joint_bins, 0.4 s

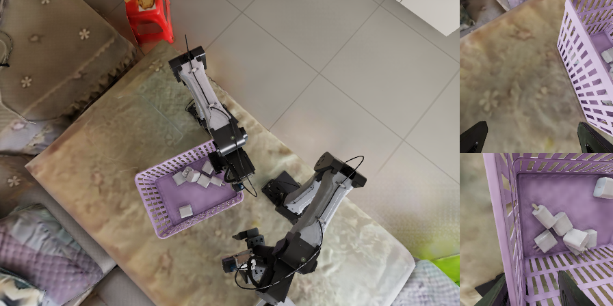R joints 75 72 65 -77 13 2, 88 -33 160, 24 4 -97, 93 -31 21, 49. L joints 13 57 60 -65 29 41, 237 204 217, 52 -37 -77, -57 -82 1, 92. Camera 128 47 987, -10 -11 -99, -74 67 0

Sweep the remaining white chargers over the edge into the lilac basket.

127 131 153 108 127 128 137 128 128 128 128 128 128 255
